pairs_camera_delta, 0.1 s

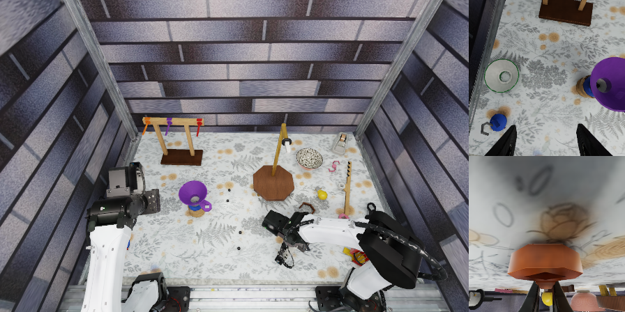R 237 293 887, 33 25 91, -76 -50 41, 14. L -275 139 742, -8 8 99, 99 -10 9, 61. Camera 893, 0 -63 -78

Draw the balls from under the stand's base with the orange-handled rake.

R: position x=+1 y=-13 z=-20 rotation rx=-0.2 ry=-0.2 rz=+0.2 grip=-14 | L: position x=+0 y=+0 z=+0 grip=+1
